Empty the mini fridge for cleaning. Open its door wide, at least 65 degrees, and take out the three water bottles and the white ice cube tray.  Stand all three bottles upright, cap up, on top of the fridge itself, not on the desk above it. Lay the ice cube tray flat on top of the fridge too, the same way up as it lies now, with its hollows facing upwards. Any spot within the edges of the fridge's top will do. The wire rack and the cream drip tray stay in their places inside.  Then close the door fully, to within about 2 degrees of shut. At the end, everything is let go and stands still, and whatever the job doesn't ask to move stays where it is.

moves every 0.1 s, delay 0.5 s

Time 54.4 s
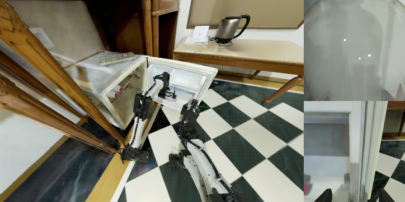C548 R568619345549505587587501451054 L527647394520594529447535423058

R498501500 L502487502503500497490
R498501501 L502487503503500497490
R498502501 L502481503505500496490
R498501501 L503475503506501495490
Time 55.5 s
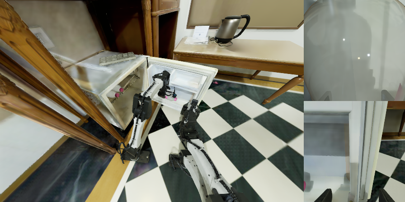C548 R568619345549505587587500451054 L527642393523592531446539425058

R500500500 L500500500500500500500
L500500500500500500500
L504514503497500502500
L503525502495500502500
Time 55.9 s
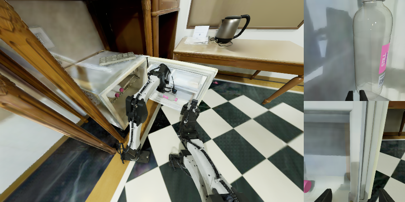C548 R568620345548505587587500451054 L526625391532584543449554433004

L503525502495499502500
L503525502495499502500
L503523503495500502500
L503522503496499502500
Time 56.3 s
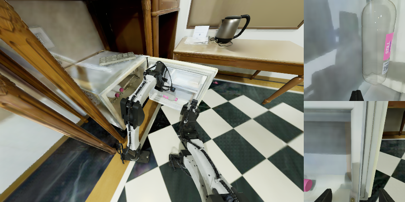C548 R568620345548506587587501452054 L523617390535580549451560437000

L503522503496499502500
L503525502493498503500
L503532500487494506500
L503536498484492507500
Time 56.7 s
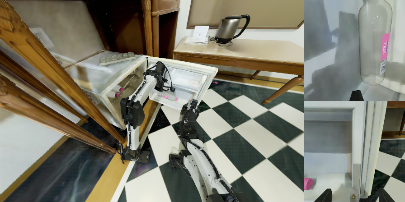C548 R568620345548506587587501452054 L523618390535580549451560437000

L503536499485493507500
L500541498486494507500
L499539500489495506500
L500535502491496505500
L501534503492496505500
L501534503492497505500
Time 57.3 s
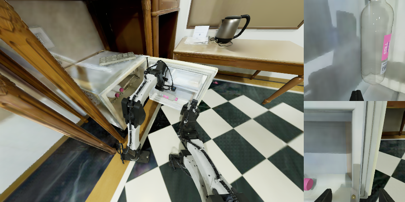C548 R568620345548506587588501452054 L524617390534582547452558434000

L501534503492497505500
L501534503492497505500
L501534503492497505500
L501534503492497505500
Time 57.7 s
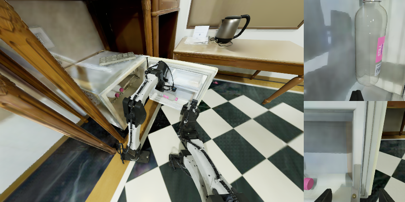C548 R568620345548506588588501452054 L524618389532584545452555431000

L501534503492497505500
L501532503492498505500
L500526502494498504500
L499515501496499503500
L499505499
L500504498
L500503499
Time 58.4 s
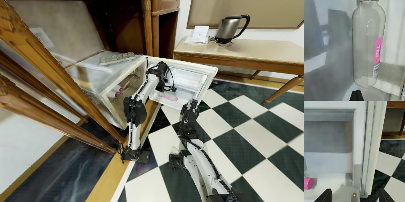C548 R568620345548506588588501452054 L524621389530585543452552429000

L500503499
L500503499
L500503499
L500503499
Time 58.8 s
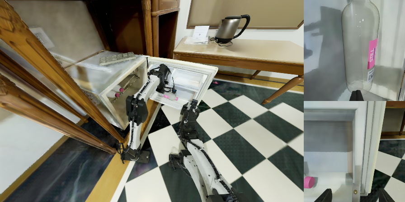C548 R568620345548506588588501452054 L524626390527587540452549427000

L500503499
L500503499
L500503499
L500503499
L500503500
R501498506501499500500 L500504500499500500540
R503496512501498500500 L501504501499499500540
R508493524502495499500 L501506501498499501540
R512487534505494499500 L502508502497499501533
R517485536505494499500 L502509503497499501525
R517483533506495499500 L503506504498499501509
R513481522507497498500 L503503504
R507481515507497498500 L503501505500498501500
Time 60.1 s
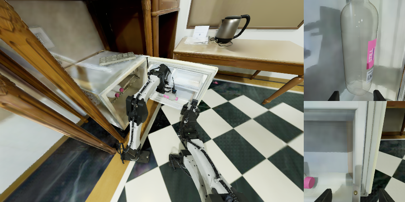C548 R569621346547506588588501452054 L524626389527588540452548427044

R502483509506498497500 L504504506
R501483507505499497500 L504506508499499501500
R501485507504499497460 L505513510
R501486506504499498460 L506518512498500501500
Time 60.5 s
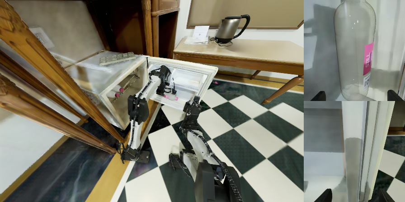C548 R576624355546511588589500454054 L524630390525589537452545424072

R501487506504500498475 L507522512
R503487505503501498500 L508522515499500501500
R503487505503501497500 L507520513
R503487505504501498500 L507518512501500500500
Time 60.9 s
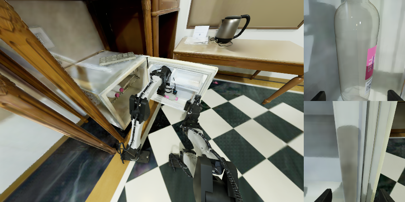C548 R576623356545509589589501455045 L526632391524590536452543424072

R503487505503501498506 L505513508
R503487505503501497500 L503515505500500500500
R503487505504501497500 L502514504
R503487505504501498500 L502509503
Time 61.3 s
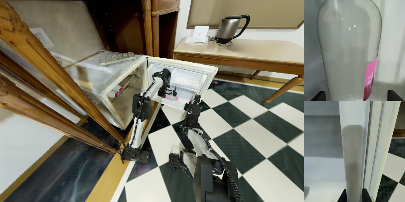C548 R576623357543509590590502456015 L527640393521593532451538421072

R503487505503501498500 L500509500499500501495
R503487505503501497500 L498509497498500501495
R503487505504501497500 L494508491496500502500
R503487505504501498500 L491507484495500503500
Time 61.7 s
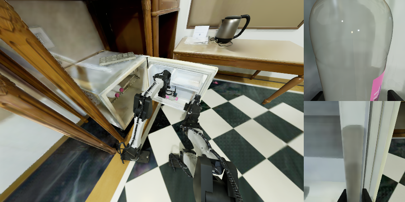C548 R576623357543509590590502456015 L528643395521592532451539422072

R503487505503501498500 L490505482495500503500
R503487505504501497500 L488503480494500504500
R503487505504501497500 L489502481494500504500
R504487505504501498500 L489502481493501504500
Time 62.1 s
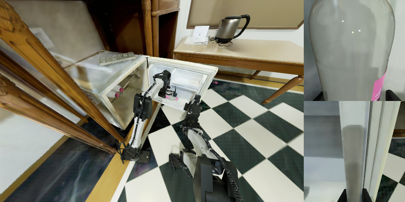C548 R576623357543509590590502456015 L528643395521592533452539422068

R503487505503501498500 L490505482492501505500
R503487505503501497500 L491508483491501505500
R503487505503501497500 L493514486490501506500
R503487505504501497500 L496520489488501507500
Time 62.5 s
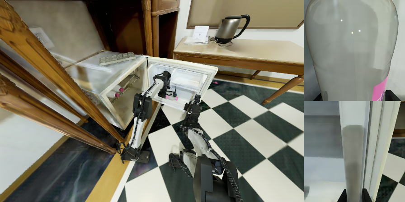C548 R576623357543509590590502456015 L528644395521592534452540422067

R503487505503501498500 L497522490489501507500
R503487505503501498500 L498524493490501506500
R503487505504501497500 L498520493492501505500
R503487505504501497500 L498517493493501504500
R503487504504501498540 L499517494494502504500
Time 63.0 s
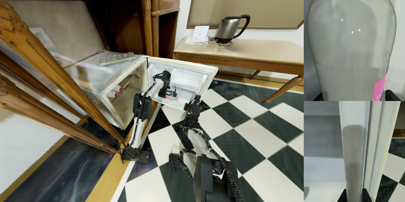C548 R576623357543509590590502456015 L527644395520592532452538421067

R502487504503501498540 L499517494494502504500
R502487503503501497523 L499517493494503504500
R502487503503501498500 L497517492494503504500
R503487503503501498500 L497516491494503504500
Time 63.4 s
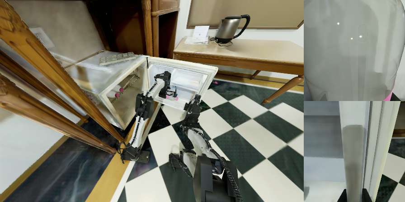C548 R576623357544509590590502456015 L528646395518594529452534419066

R503487503503501498500 L497517491493503504500
R502487504503501498500 L497516491493503504500
R502487503503501498500 L497516491494503504500
R502487503503501498500 L497513490495503504500
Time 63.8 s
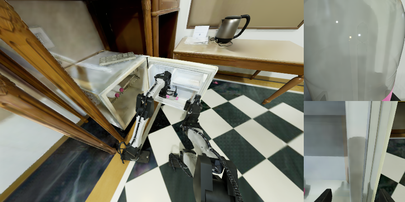C548 R576623357544509590590502456055 L528647396518594529453535419067

R503488503503501497500 L496510490495503503500
R503488503503501498500 L496507490496503503500
R502488503503501498500 L496504490497503502500
R502488503503501498500 L496502490498503502500
R502488503503501498500 L496500489498503501500
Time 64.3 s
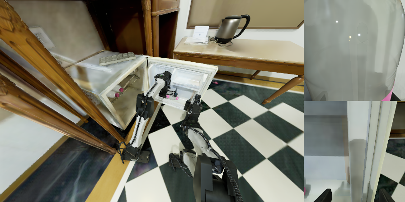C548 R576623357544509590590502456055 L528647396518594530453535419067

R502488503503501498500 L496499489498503502500
R502488503503501498500 L496498489498503502500
R502489503503501498500 L496498490498503502500
R502492503502501498500 L496498490498503502500
R502496502 L496498490498503502500
R502499501 L496498490498503502500
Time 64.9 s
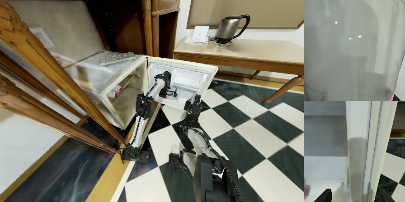C548 R576623357544509590590502456055 L528647396518594530453535419067

R502499501 L496498490498503502500
R502499501 L496498490498503501500
R502499501 L498498491498503501500
L498498491497502501500
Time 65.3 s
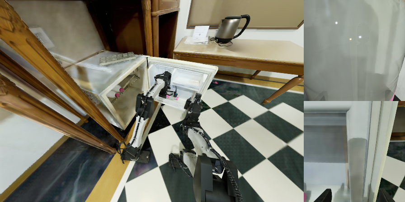C548 R576620358544506590590502456055 L528647396518594530453535419067

L499498492497502500500
L499498492497502500500
L499498492497502500500
L499498492497502500500
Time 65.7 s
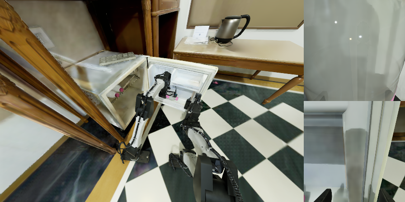C548 R576620358544506590590502456055 L528647396518594530452535419067

L499498492497502500500
L499498492497502500500
L499498492497502500500
L499498492497502500500
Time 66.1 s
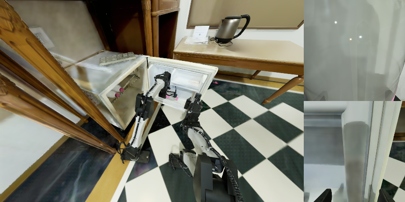C548 R576620358544506590590501456055 L528647396518594530452535420067

L499498492497502500500
L499498492497502500460
L499498492497502500460
L499499492497502500460
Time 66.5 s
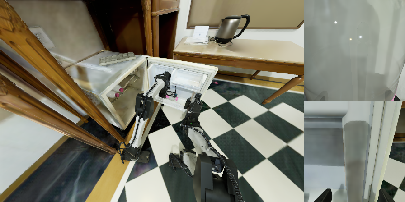C548 R576620358544505590590501456055 L528647396518594530452535420067

L499499493497502500460
L500499494498501500460
R495500492 L501490499502501498490
R491500486 L502483503504501496490
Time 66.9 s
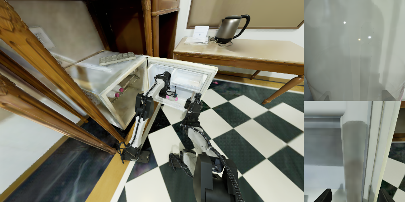C548 R577620358544505589590501456055 L528647396518594530452535420059

R490501481 L503479505506501495490
R491506483 L503478506507501495490
R492518484495500501500 L503478506507501495490
R493526486492500501500 L503479507507500495490
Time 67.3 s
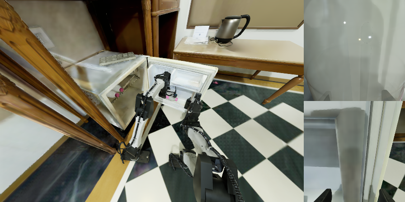C548 R577620358544505589590501455055 L527647395517594529451534420058

R492527486492499501500 L504479508507500495490
R493524486493499501500 L504479508507500494490
R493523486493499501500 L504479508507500494490
R492524487493499501500 L504479508507500494490
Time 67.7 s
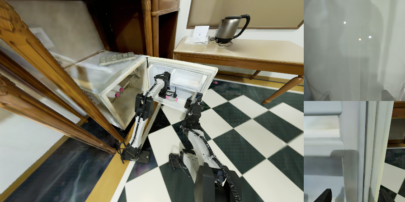C548 R575613354545498589589503455055 L527647394517594529451533420058

R492524488492499501500 L504479510507500494490
R494525491492500501500 L505479510507500494490
R496525493492500501500 L505479510507500494490
R498525494493500501500 L505479510507500494490
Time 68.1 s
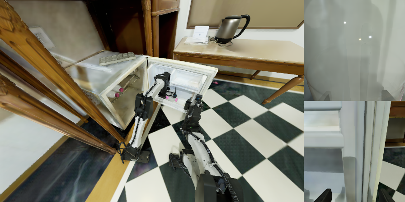C548 R574614351545499589589503455055 L527647394517594528450533420058

R498524495493499501500 L505479510507500494490
R497523495493499501500 L505479510507500494490
R497522495494499501500 L505479510507500494490
R497521495494499501500 L505480510507500495490
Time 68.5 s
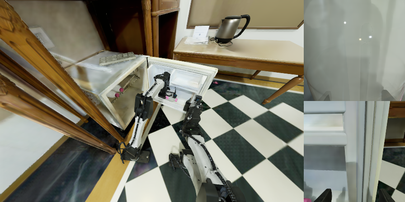C548 R572613349545499589589503455055 L527647393517594528450533420058

R498521495494499501500 L505480509507500495490
R497521495494499501500 L505480509507500495490
R497521495494499501500 L504481510507500496490
R498521495494499501500 L504481510507499496490
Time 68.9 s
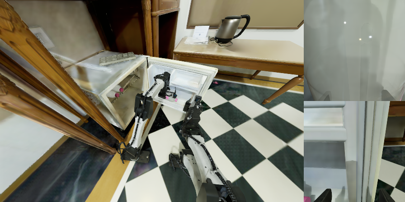C548 R572614349545500589589503455055 L527647393517594528450533420058

R498521495494499501500 L504481510507499496490
R497521495494499501500 L503481510507499497490
R497521496494499501500 L503481510507499497490
R497521496494499501500 L503481510507499497490
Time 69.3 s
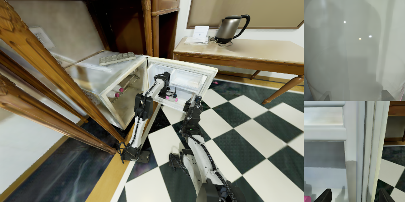C548 R572614349545500589589503455055 L527647393519594527450533420058

R497521496494499501500 L503481510507499497490
R497521496494499501500 L503481510508499497490
R497521496494499501500 L503482510507499497490
R498518496495499501500 L503483510507499497490
R499511497497500500500 L502486509506499497490
R499505499 L502488508505499498490
R499502499 L502488508505499498490
L502488507505499498490
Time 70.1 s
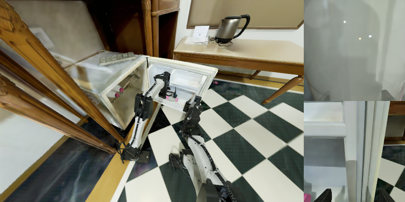C548 R572616349545502589589502455055 L528646393520594528450534420058

L502488507505499498490
L502488507505499498490
L502482507506499497490
L502476507507499496490
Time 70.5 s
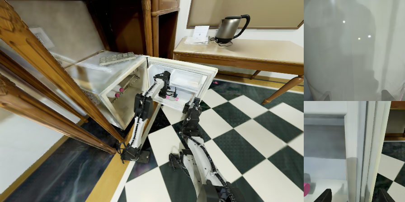C548 R571619348545505589589501455055 L528645394520593529450536421058

L503463507511498494490
L504453507513498492490
L502446508516499490490
L500445509518499489490
L500459509515499490490
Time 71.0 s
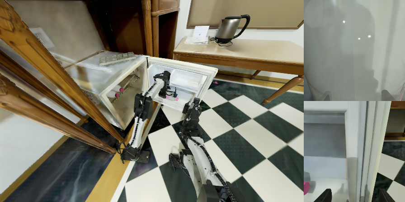C548 R571620348545505589589501455055 L528644394521593530450536421058

L495466507515499490490
L492462506517499488490
L492455506519499488490
L490449500521498486490
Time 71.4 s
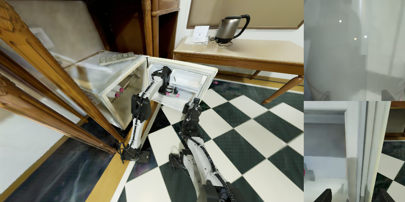C548 R571620348545505589589501455055 L528630394526588541453548426058

L492442496524498483490
L493443493523498483490
L490453490518496482490
L488466492513493482490
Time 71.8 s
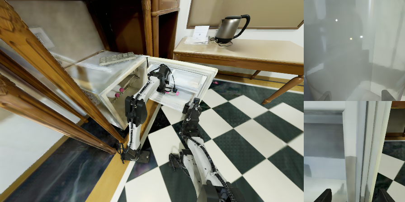C548 R571620348545505589589501455055 L525624391530583547456556430058

L488474496510492482490
L487463498510490480490
L486458499510489478490
L487461501509490478490
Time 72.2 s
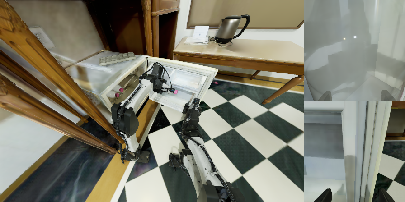C548 R571620348545505589589501455055 L519611383537572559462570439059

L486463499508490478490
L486464497508490477490
L487467498507491478490
L485466496508490478490
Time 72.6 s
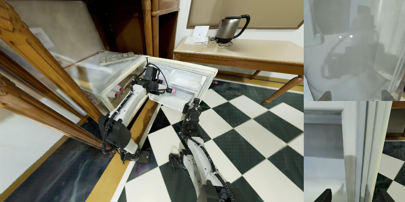C548 R571620348545505589589500455055 L513604376541563565475577441058

L484464495509490477490
L486467496508490478490
R493500499499496501500 L485462500508488477490
R485501498498493501500 L485456505507486475490
